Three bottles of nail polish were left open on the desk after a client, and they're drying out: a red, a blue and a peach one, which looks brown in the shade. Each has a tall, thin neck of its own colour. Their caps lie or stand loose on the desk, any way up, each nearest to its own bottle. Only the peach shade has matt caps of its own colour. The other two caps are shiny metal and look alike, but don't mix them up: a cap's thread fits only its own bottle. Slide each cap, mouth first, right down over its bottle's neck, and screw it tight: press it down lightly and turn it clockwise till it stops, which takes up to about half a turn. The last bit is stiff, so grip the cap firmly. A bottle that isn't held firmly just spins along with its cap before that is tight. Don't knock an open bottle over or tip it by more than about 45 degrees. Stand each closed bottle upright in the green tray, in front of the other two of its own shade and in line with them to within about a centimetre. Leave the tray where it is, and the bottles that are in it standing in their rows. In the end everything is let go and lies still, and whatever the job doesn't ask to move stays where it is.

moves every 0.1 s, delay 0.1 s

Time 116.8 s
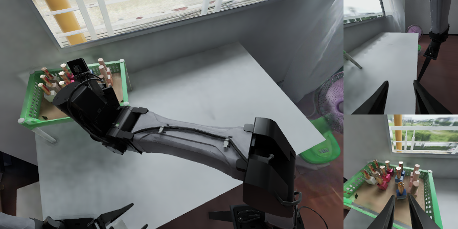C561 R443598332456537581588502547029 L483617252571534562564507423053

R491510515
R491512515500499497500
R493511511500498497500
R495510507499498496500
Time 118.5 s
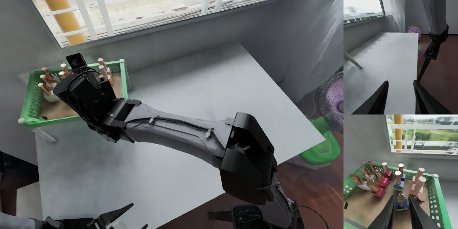C561 R439602338456539581588501548029 L483617252571534562564507423053

R500497499
R500497500
R500497500
R500497500
R500497500
R500497500
R500497500
R500497500
R500497500
R500497500
R500498500
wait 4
R500499500500500500471
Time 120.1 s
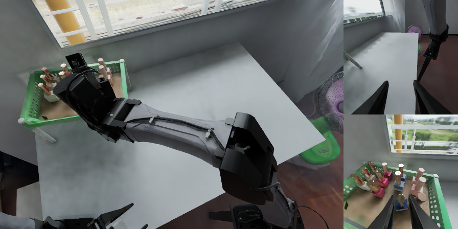C561 R439602338456538581588501548029 L483617252571534562564507423053

R500499500500500500471
R499500499500500500487
R499500499500500500486
R499500499500500500486
hold
R499496500
R498493501
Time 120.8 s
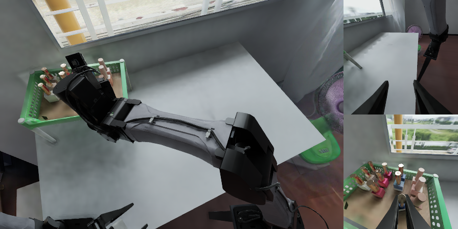C561 R439602338456539581588501548014 L483617252571534562564507423053

R492491503
R487493505
R485503505
R486513504499500497490
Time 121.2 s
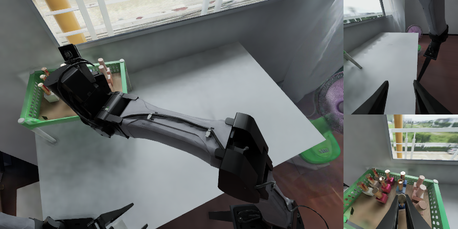C561 R436595340455536582588503547014 L483617252571534562564507423053

R492520501498500496490
R495522499498500497490
R498518498
R498513497
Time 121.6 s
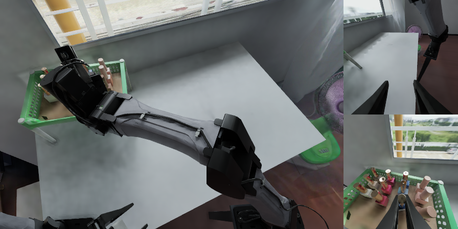C561 R434599341456538582588501547014 L483617252571534562564507423053

R498513497
R498513498
R498513497
R498513497
R498512497
R498512498
R498511498
R497508498
R497504498
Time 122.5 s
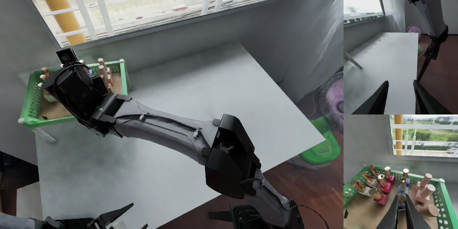C561 R434602341457539581588500547014 L483617252571534562564507423053

R498502499
hold
hold
hold
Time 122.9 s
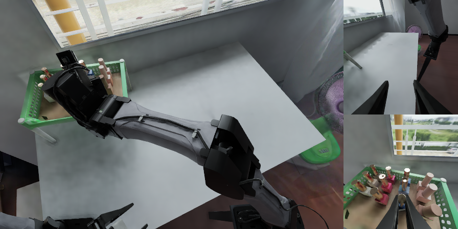C561 R434602340456538581588501547014 L483617252571534562564507423053

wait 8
R500501500500500499522
R500501500500499499522
R500501500500499499518
hold
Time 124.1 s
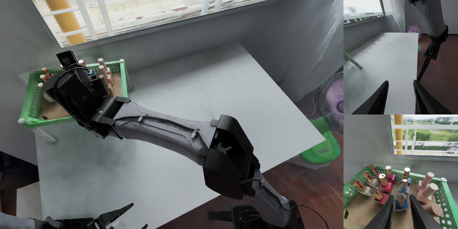C561 R434603340457539581588501547035 L483617252571534562564507423053

R500498500
R500497500
R500497500
R500497500
R500497500
R500497500
R500497500
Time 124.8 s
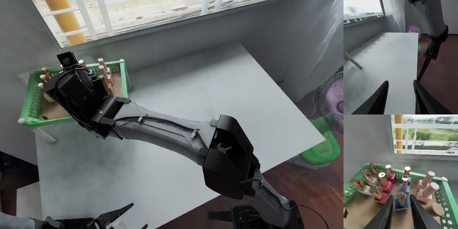C561 R434603340456539581588501547035 L483617252571534562564507423053

R501496499
R504494494
R507492488
R511484479
R513467471502501504500
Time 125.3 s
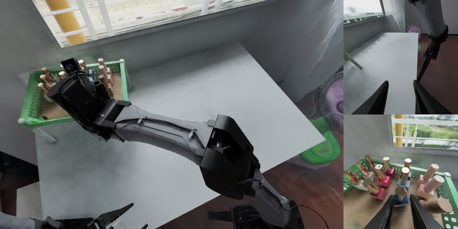C561 R435608339457542580588498548035 L483617252571534562564507423053

R518458460502501504500
R522450454503502506500
R529446450503504507500
R532444450503505507500
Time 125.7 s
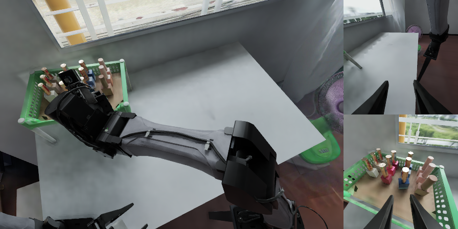C561 R439605326455543578586496551035 L483617252571534562564507423053

R529451462502506507500
R526463472502506505500
R521479488501506502500
R518489496500506500500
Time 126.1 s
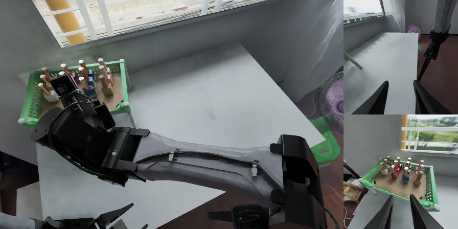C561 R445592313452538579586501551035 L483617252571534562564507423053

R514491499500505500500
R513490499500505500500
R513489499500505500500
R512489499500504500500
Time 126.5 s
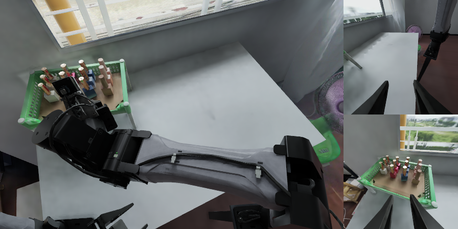C561 R445593313454539580586500550035 L483617252571534562564507423053

R510488498500503501500
R507487498
R504491499
R501497499
